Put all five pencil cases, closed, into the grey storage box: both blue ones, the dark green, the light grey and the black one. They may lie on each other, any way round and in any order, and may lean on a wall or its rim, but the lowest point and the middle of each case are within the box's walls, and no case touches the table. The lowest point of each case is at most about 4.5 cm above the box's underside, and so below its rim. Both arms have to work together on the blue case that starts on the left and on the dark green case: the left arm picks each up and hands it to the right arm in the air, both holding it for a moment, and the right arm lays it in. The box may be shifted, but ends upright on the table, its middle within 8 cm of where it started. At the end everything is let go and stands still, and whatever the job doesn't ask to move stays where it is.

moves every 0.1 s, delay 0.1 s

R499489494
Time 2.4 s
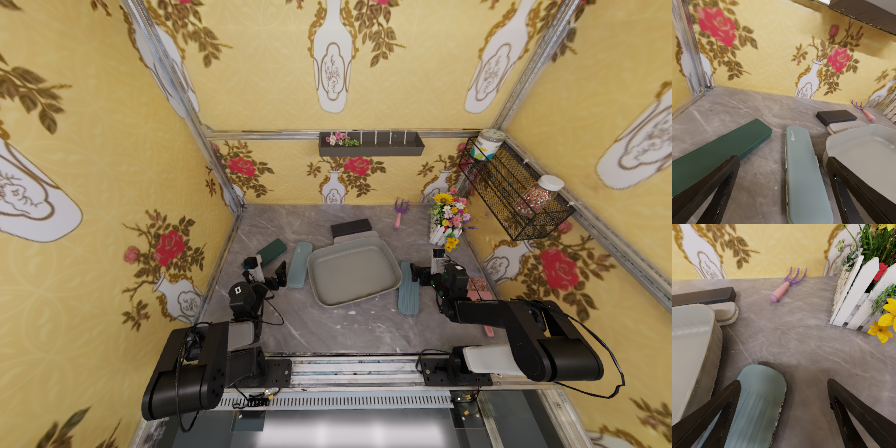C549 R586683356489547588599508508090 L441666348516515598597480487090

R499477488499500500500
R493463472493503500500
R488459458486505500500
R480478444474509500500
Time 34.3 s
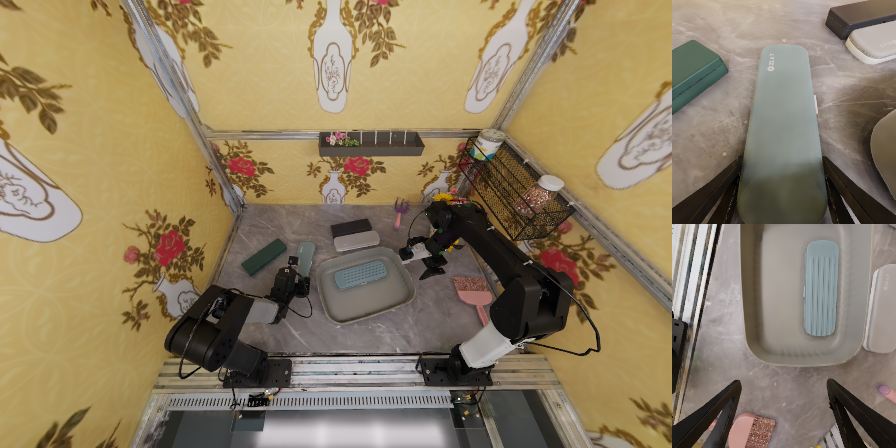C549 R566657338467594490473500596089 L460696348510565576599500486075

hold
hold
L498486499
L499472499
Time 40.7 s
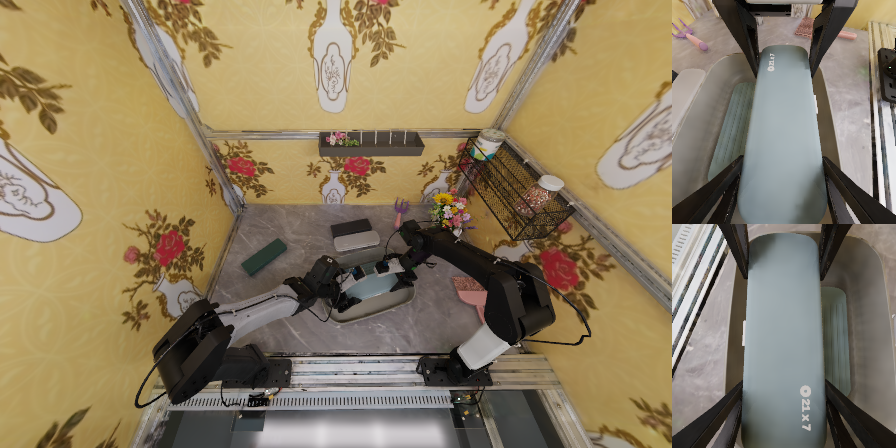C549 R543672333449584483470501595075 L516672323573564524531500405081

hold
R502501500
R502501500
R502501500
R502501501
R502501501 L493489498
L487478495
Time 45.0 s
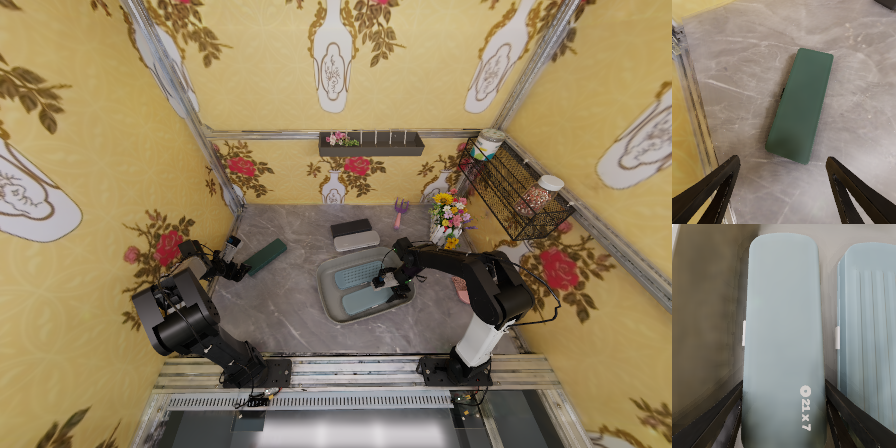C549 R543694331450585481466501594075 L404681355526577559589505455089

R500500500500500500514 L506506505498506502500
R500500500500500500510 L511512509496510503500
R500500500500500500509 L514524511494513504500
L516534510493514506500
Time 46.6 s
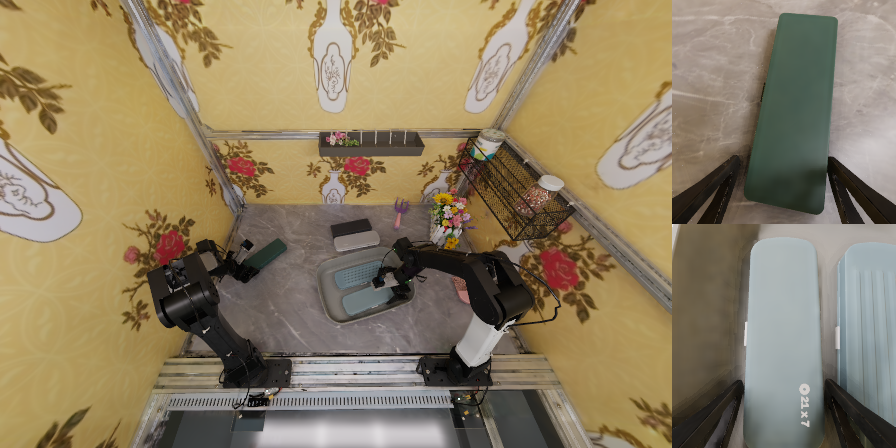C549 R543694331450585481466501594085 L408695360531581550581505442089

L501503498
hold
hold
hold
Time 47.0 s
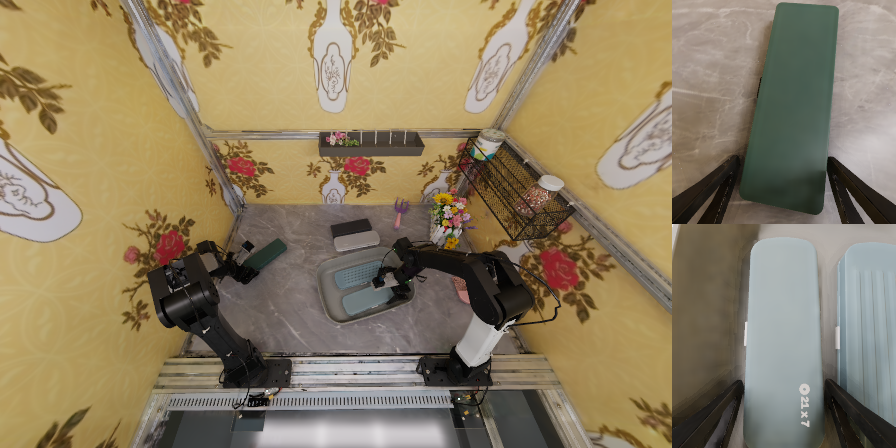C549 R543694331450585481466501594085 L407696359530582549581505442089

hold
R500486500 L500500500500500500460
R500472500 L500501500500500500460
R511453503500502500500 L500501500500500500460
R520436509502504501500 L500500500500500500460
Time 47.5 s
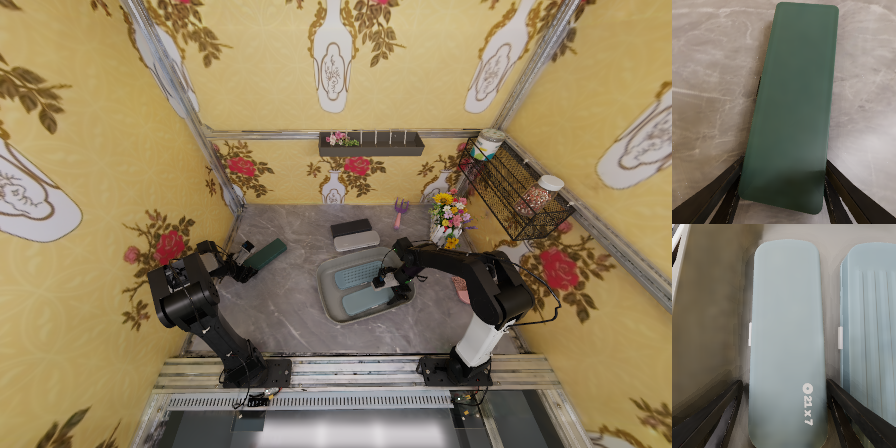C549 R544693330451585480466503594085 L407696359530582549581505442072

R539428512502508501505 L500501500500500500460
R554429512500511501505
R561435507498511500500
R560439503497510500500
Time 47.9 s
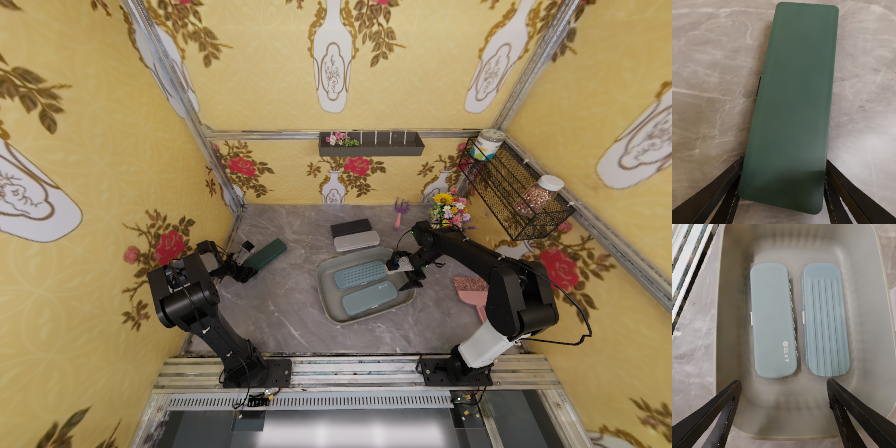C549 R555673338448585489477498597089 L407696359530582549581505442072

R547449497497506500500 L501487500
R537459494497504500500 L502473499
R520474489497501500500 L512453496500501500490
R509485488497499500500 L521433494501503500490
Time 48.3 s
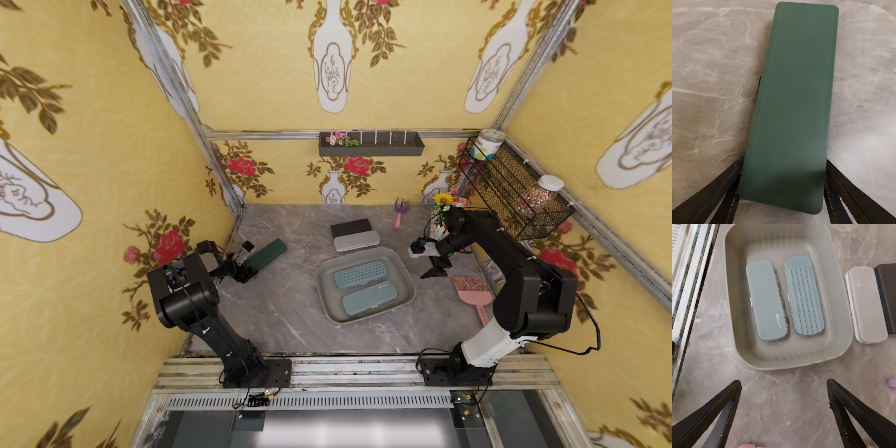C549 R571660342446584495487498599089 L408695358531582548581504442072

R503491490 L541426492503507501490
R503492494 L558431489503509500490
R503493496 L572449481501511499490
R503493497 L577464476498510498490
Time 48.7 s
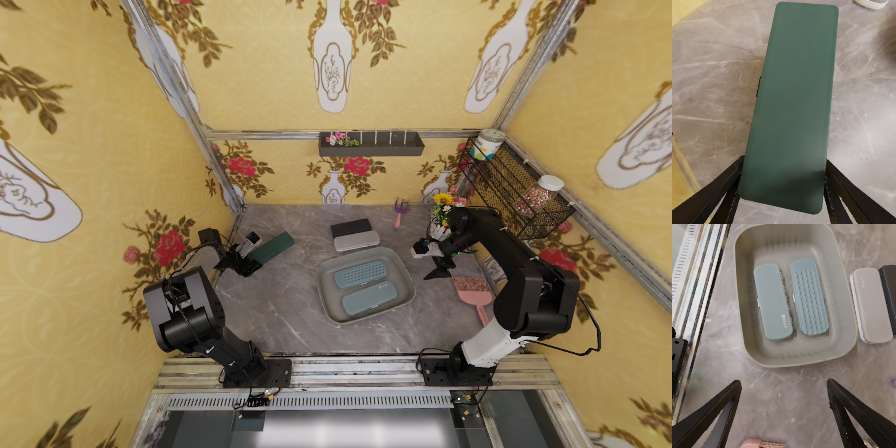C549 R571658339446584491486501599089 L421676357533581548575508434072

R503493498 L578477472497510497490
R503494499 L576480473497509498490
R502496500 L575482476499508498490
R501498500 L574483478500508499490
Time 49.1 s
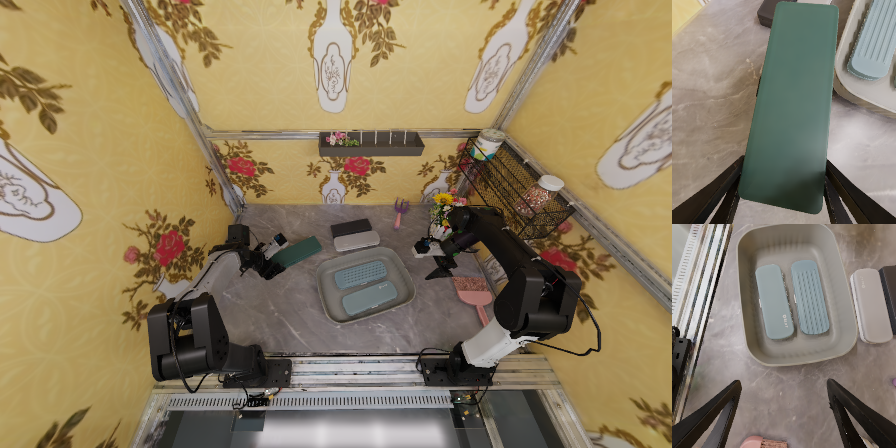C549 R572657339446584491486502599089 L448670349541582539562506422072

L574485480500507499490
L573486483501506498490
L573487486503506498490
L573488487504506498490
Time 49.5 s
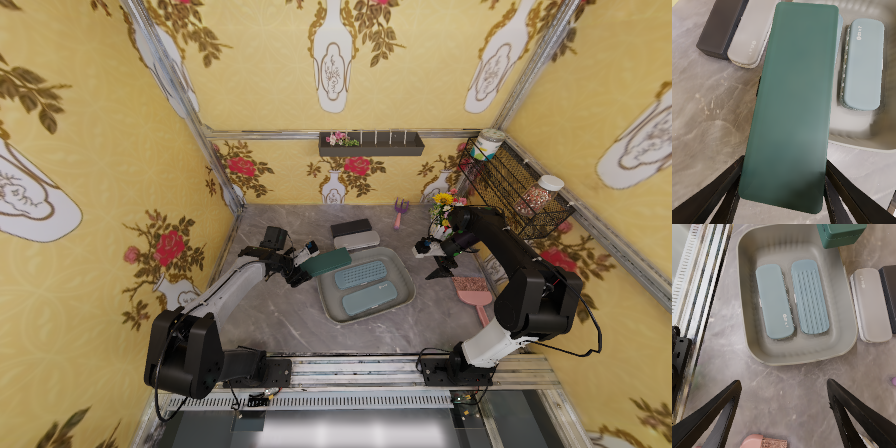C549 R572657339446584491486501599089 L475669341547584529548503412072

L574490490504506497490
L575492492504505497490
L575493497504505496490
L576489500506505495490
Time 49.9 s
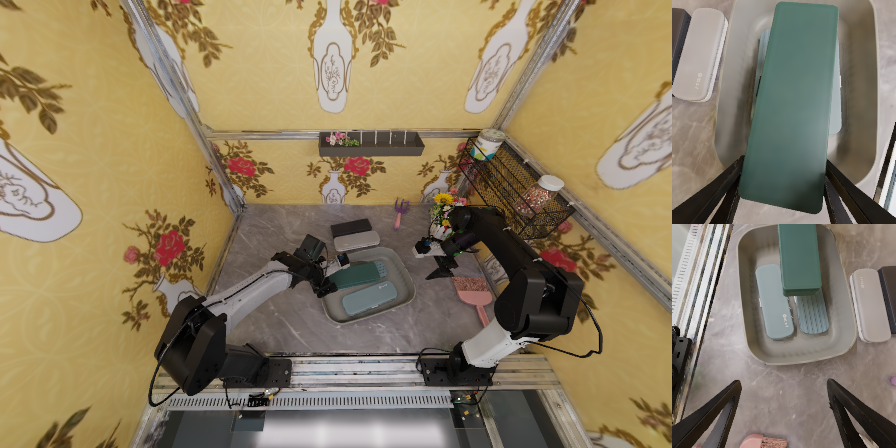C549 R572657339446584492486501599089 L499672331549585519534502406072

L561490506507502494490
L547491508507500494490
L527489511506498494490
L516484515506497494490
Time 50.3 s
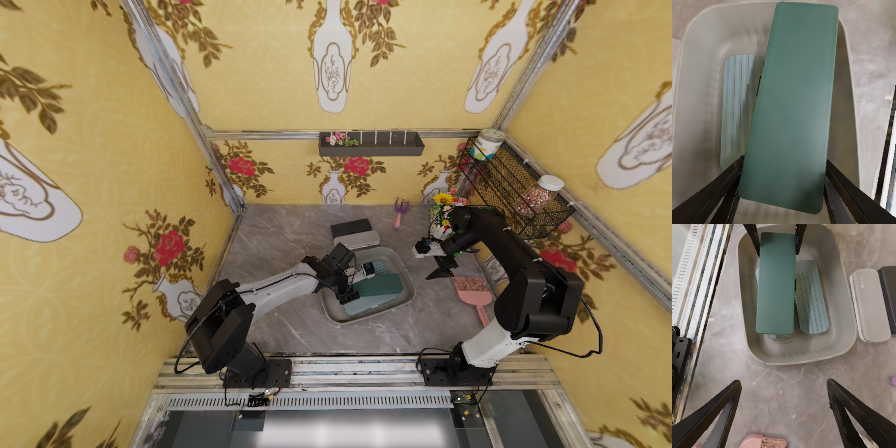C549 R572657339446584492486501599089 L516676327550585515526502403072

L512479515506497493490
L511479514506497494490
L511479513505497494490
L510480513505498494490
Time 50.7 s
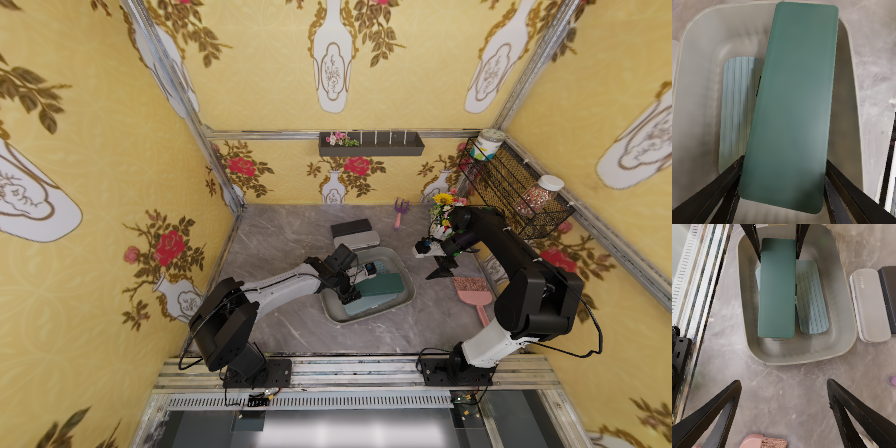C549 R572657339446584492486501599089 L517676328550585517527503404072

L509482511505498495490
L505488507503499496490
L501493503
L500495501
